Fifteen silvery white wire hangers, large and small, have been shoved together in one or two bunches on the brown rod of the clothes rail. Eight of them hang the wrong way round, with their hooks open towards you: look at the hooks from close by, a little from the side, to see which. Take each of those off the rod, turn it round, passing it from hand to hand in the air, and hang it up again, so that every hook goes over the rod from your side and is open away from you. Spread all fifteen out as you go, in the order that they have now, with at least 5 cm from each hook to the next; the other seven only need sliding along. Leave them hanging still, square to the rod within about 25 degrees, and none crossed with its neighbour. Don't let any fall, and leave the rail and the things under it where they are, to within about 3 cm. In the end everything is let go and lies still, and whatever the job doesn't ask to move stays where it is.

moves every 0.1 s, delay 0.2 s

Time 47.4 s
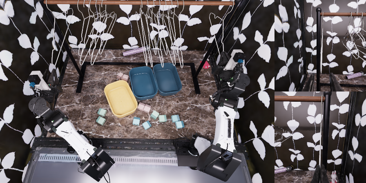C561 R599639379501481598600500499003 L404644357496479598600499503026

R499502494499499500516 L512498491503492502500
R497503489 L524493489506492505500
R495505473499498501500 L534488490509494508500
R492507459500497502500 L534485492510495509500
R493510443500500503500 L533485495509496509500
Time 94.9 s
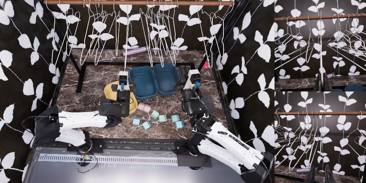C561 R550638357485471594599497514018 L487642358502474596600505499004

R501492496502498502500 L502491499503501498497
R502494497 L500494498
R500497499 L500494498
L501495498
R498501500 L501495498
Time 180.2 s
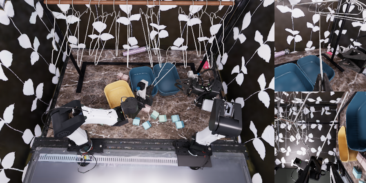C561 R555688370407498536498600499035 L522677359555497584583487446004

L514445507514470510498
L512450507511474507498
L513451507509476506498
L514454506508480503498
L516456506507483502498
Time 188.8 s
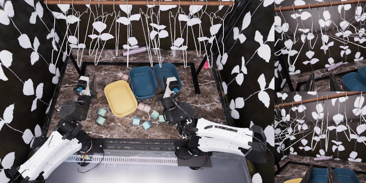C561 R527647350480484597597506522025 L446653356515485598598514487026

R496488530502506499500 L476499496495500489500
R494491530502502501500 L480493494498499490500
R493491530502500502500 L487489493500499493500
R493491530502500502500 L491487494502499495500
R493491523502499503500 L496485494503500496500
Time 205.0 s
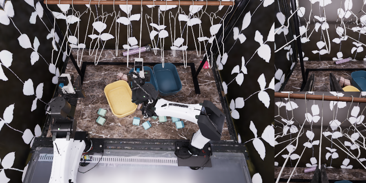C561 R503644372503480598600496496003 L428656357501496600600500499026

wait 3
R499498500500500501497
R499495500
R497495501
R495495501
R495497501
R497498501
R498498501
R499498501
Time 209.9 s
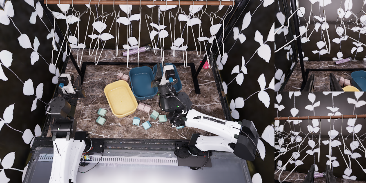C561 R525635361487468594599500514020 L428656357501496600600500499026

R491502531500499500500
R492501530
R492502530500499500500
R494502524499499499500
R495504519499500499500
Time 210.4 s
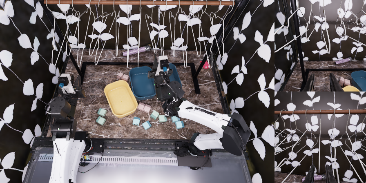C561 R523636374489469594599498511020 L428656357501496600600500499026

R496504510
R497504506
R498504504
R499503503
R499503503
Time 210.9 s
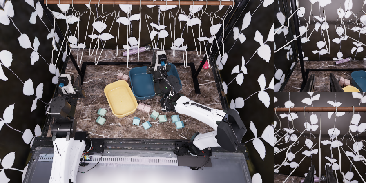C561 R522636379489469595599498511020 L428656357501496600600500499026

R499502503
R499502502
hold
hold
hold
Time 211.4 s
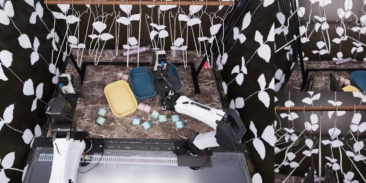C561 R522637380489469595599498511020 L428656357501496600600500499026

hold
R500500500500501500480 L500500500500500500510
R500500500500502500480 L500500500500500500510
R500500500500502500494 L500500500500500500506
R501501500
R503500499498503499500
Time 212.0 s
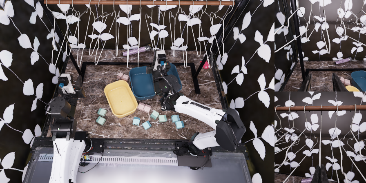C561 R521637380488470595599498511003 L428656357501496600600500499036

R502499499497504499500
R501494498496505498498
R500491496495505497498
R499488497494505497498
R499486497494504497498
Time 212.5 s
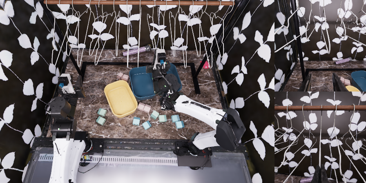C561 R522636380492472596600498508003 L428656357501496600600500499036

R499485499494503498498
R499488500494502498498
R499491501493502499498
R498493503493502500498
R497496504492501500498
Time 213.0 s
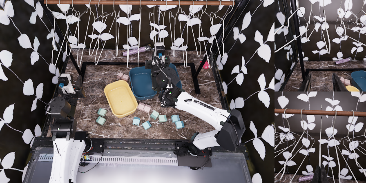C561 R521629381495478597600497504003 L428656357501496600600500499036

R497498505492501500498
R497501504491501500498
R498502505491501501498
R499504504491501502498
R499506504491501502498
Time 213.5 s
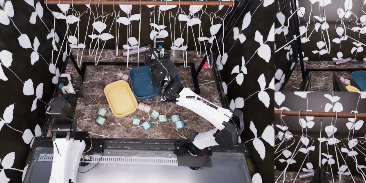C561 R521625383497485599600497502003 L428656357501496600600500499036

R500509502491501503498
R500511500491501504498
R500515495491500507498
R500517490492499510498
R499525481494496513498
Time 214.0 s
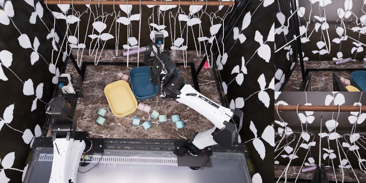C561 R520627384498495600600501502003 L428656357501496600600500499036

R499531473496494517498
R502539466497491520498
R503537463499488524498
R503533465501485526498
R501529467501482527498
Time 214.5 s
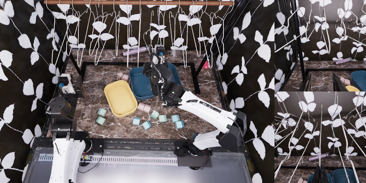C561 R519642376492505600599512507003 L428656357501496600600500499036

R501527469501478529498 L501500500500501499500
R500528469500475531498 L502500500
R503527472498474530498 L506501500500505494500
R505525477497474529498 L510502501500509490500
R505518482497475527498 L516507501499516480500
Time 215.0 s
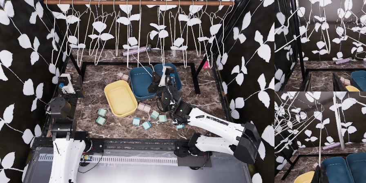C561 R522662364469505595589537527003 L429656357502496600600499498036

R502514484496475525498 L521512502498521473500
R500508486496475524498 L527521501495529464500
R500505486495476523498 L533526500492536458500
R500503487495476521498 L535530497486540454500
R500501487495476520498 L538530494482545452500
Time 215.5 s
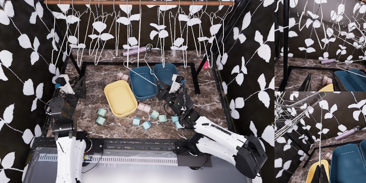C561 R528674362448502586568562539003 L433660358519496598594472480036

R499498486494475520498 L538530491476547454500
R498498485493473520498 L536529489473547456500
R499501486488469520497 L534526489469546461500
R502504487485466520498 L532524489467544466500
R506507490480464519498 L532517492469538473500
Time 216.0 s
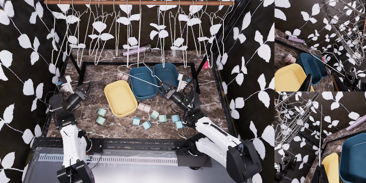C561 R532678363432498573543580542003 L442676360561500579544417466036

R507508492476463519498 L532514495472534478500
R508505496475465517498 L534506500480526485500
R508498501477467515498 L532500506487519491500
R507493502483472512498 L530494510495510496500
R506496503485477508498 L528494513499505498500
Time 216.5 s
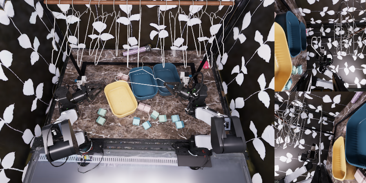C561 R540688369413500550510598516003 L453687362589501546501400499036

R503497500490484505497 L527497514
R502497500495489503497 L526499516500499500500
R501497498499494501497 L526497516501499500500
R500497498501497500497 L525498517501499500500
R500496497 L520500513500499500500
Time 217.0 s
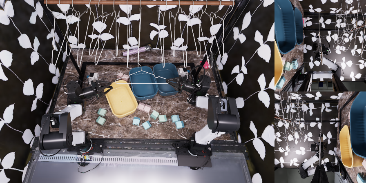C561 R542688374405498531497600499003 L467686364594500535499400502036

R500497497 L515500509501500501500
R500497497 L507498506
R500497497 L502499505
R500497498 L500501504
R500497498 L500502503
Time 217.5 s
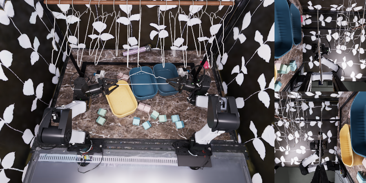C561 R543688374405498530497600498003 L474686367595500532499400502036

R500497498 L500502503
R500497499 L500502502
L500502502
hold
hold
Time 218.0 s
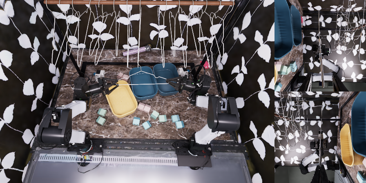C561 R542688373404498529497600499003 L474686367594500533500400502036

hold
hold
hold
L500498503500500500464
L500497506501500500464
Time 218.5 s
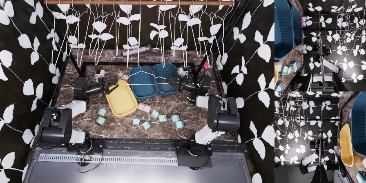C561 R542688373404498529498600500003 L474686367594501534500400502036

L500497506501500500486
L499498504
L499498502
L499498501
L499498501
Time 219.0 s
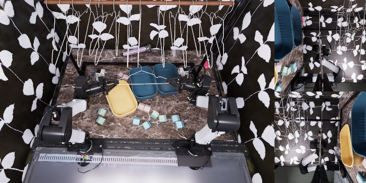C561 R543688373405498530498600500003 L474686369594501533500400502004

L498498501
L499498501
L499498501
L499498501
L499498501
L499498501
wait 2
R500501499500499500533
R500501498500498500533
R506501495500499500523 L500499501
R512501494 L500499500502499500497
R525501493499503500500 L501500501506497502497
R534502491499506500500 L502501503510494504498
R530502492499507500500 L505503503519488510497
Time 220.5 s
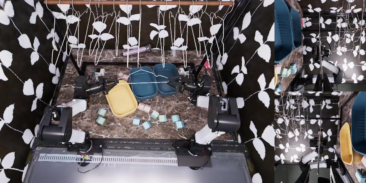C561 R545687372404498528498600500035 L474685370594500535500400500004

R521502494500507500500 L510503501527483514498
R509502496499504500500 L516503496535478521498
R503502497 L518505495538474527498
R501503498 L519504494538473529498
R501504499 L516504495535472530498
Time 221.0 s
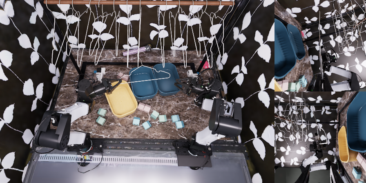C561 R554687370406498535498600501035 L480683369588499548515406470004

R501505500 L512506497529474528498
R501505500 L509506498523475525497
R502504500 L505505501519477523498
R501502501 L503502501517478521498
R501501502 L502496502516477520498
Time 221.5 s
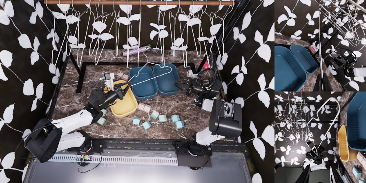C561 R554687369406498535498600500035 L492680363576496565548435441004

L502489502516477519498
L502482503516476518498
L500483505514475518498
L501480505514472519498
L501474505514469520498
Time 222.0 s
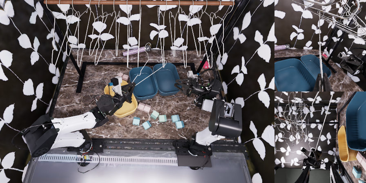C561 R555688369407498536498600499035 L497675360560495580572461443004

L505464504514468519498
L506457504514468518498
L506457505512471516498
L506461505510474514498
L507463505508477512498
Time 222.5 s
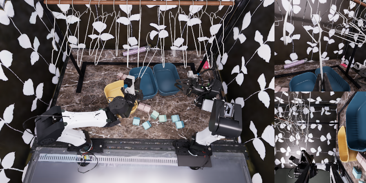C561 R555688370407498536498600500035 L504662360534488593593488465004

L509463505508480511498
L513461506508483509498
L516460507508485507498
L519465506508488505498
L520471505507492504498
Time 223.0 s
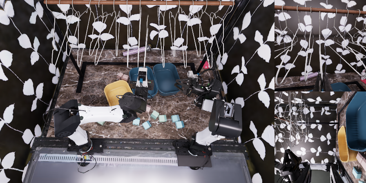C561 R555688370407498536498600500035 L509644363509478597600499491004

L517483503505496504498
L515490502503499504498
L512498501502500505498
L512502501501501505498
L512506500500502506498
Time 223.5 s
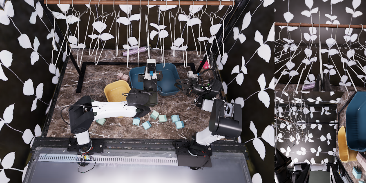C561 R555688370407498536498600500035 L514633366498471596600497501004

L512507500500502506498
L512506500500502506498
L512506500500502506498
L511505500500503506498
L509503500500503505498
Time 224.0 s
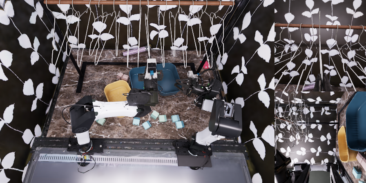C561 R555688370407498536498600500035 L514633366497470595600497502004

L507501499501502503498
L504500499
L502500499
hold
hold
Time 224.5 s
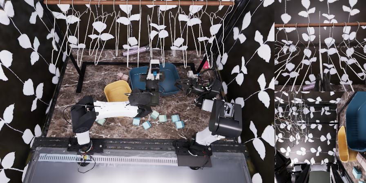C561 R555688370407498536498600500035 L516634366500471596600502501004

hold
hold
hold
hold
hold
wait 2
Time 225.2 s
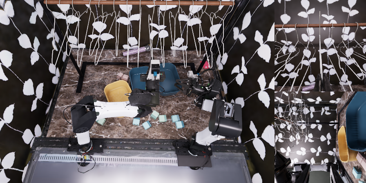C561 R555688370407498536498600500035 L517634366500470595600502500004

hold
hold
L502501505499501501498
L504500509
L504498516500502501498
L503495520
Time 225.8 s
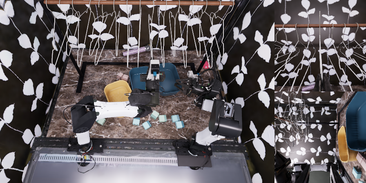C561 R555688370407498536498600500035 L517634366501470595600501500004

L500494525501502499498
L499494525502502498498
L500498523502502497498
L500502521502502497498
L499505517
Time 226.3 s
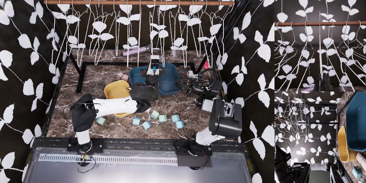C561 R555688370407498536498600500035 L517635373502469595600502498004

L498505514
L497505510
L498509507500499499498
L499511505
L498511504
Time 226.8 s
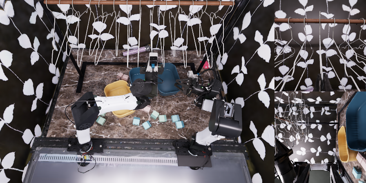C561 R555688370407498536498600500035 L517637378503468595600500497004

L496508503
L495506503500499499498
L495503502
L495502503
L495500503
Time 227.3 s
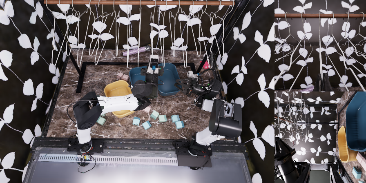C561 R555688370407498536498600500035 L518641378504469595600502497004

L495500503
L495500503
L495500503
L496500502
L497499501
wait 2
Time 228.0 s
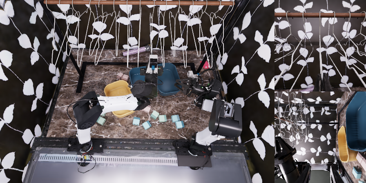C561 R555688370407498536498600500035 L517641379503469595600501497004

hold
L498500500500499500520
L498500500500499500520
L497500495499499500515
L497501489
L496501473497500501500
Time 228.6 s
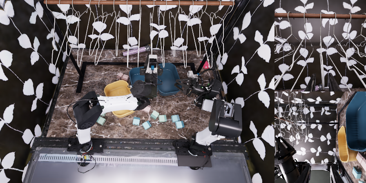C561 R555688370407498536498600500035 L517641379502468595600499497022

L494498458496501501500
L495492442496504500500
L492486436497506499500
L485486442498507500500
L480490449498509503500
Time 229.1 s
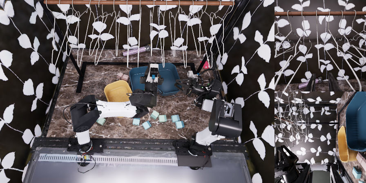C561 R555688370407498536498600500035 L518644367508472596600503493022

L470493456500511506500
L464494459501514509500
L455497464504517511500
L451498468505520513500
L445503476506520511500
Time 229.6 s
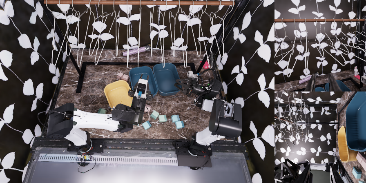C561 R555688370407498536498600500035 L507642347523473593597507478022

L444506482505520511500
L444510492503516508500
L444513499501512506500
L452515504497508503500
L460519508494506502500
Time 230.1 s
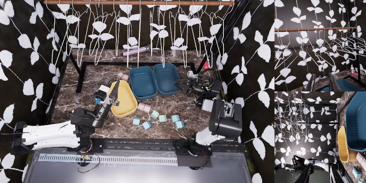C561 R555688370407498536498600500035 L474638341538464585592511463022

L467519512491503501500
L467515515490500497500
L472506515491499495500
L475497515493499493500
L481491518495499494500
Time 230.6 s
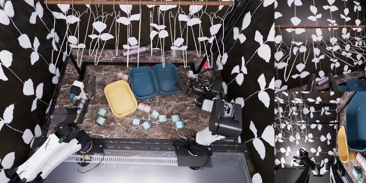C561 R555688370407498536498600500035 L450641348527467590596507474022

L486491525496499496500
L494493529497500497500
L499490528499500498500
L504483525502501498500
L505476522505500499500
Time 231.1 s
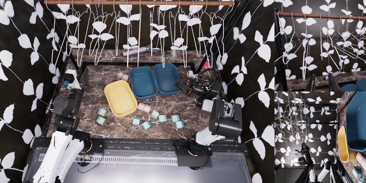C561 R555688370407498536498600500035 L441644361517477596598501483022

L505474523506500499500
L504475523506500499500
L504476524505500499500
L503476524505499499500
L502477518505499498500
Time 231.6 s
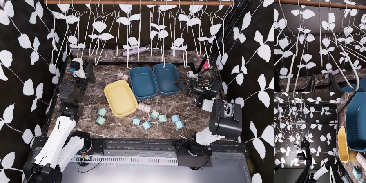C561 R555688370407498536498600500035 L444646374519483597598501481022

L501479512505499499500
L500478503506499498500
L499475498507499498500
L498476496507499498500
L498478495507499498500
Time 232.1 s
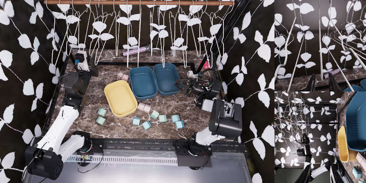C561 R555688370407498536498600500035 L446647383519487597598501481022

L498479495506499498500
L498479495506499499500
L498481496505499499500
L499487496504499499500
L499493497
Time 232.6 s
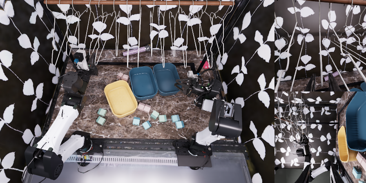C561 R555688370407498536498600499035 L446644382519484597598500481022

L499498498
hold
hold
hold
L500502501
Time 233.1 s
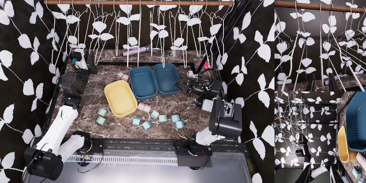C561 R555688370407498536498600499035 L445641382518480596598500482022

hold
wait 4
L501501500499499501478
L501501500499497501478
L501502501499498501493
L501503501
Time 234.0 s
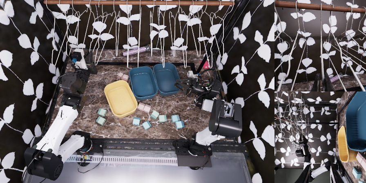C561 R555688370407498536498600499035 L445641382517480597598500483006

L498498501499497501500
L495494501498494501500
L493493500499490501498
L492492498500487501498
L495497497500487501498
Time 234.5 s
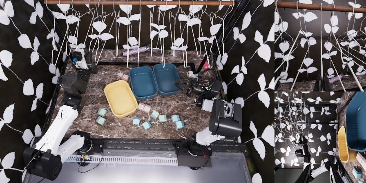C561 R555688370407498536498600499035 L445640381513481597599499486004

L497498497499487501498
L499498498500490501498
L500498499500493501498
L499502501500496501498
L500504501499498501498
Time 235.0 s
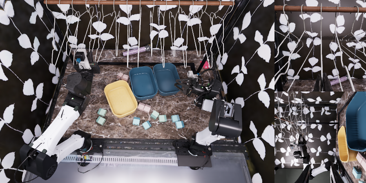C561 R555688370407498536498600499035 L446640380502482598600500498004

L500503500
L501503500
L502503500
L502503500
L503503500
